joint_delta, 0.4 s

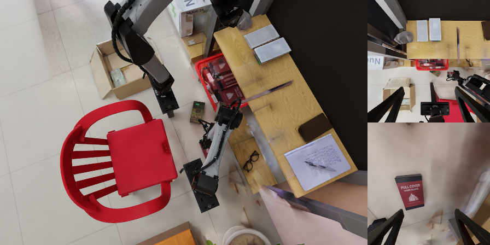R joints 49 174 53 40 12 -40, 186 -72 128, 25 -3 -97, 97 -3 25, 93. L joints 13 78 98 -83 6 11, 279 277 766, 47 -1 -88, 0 -100 1, 93. Camera -26 -98 1232, 8 19 -98, 93 -37 0

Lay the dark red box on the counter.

R476603534544458473501
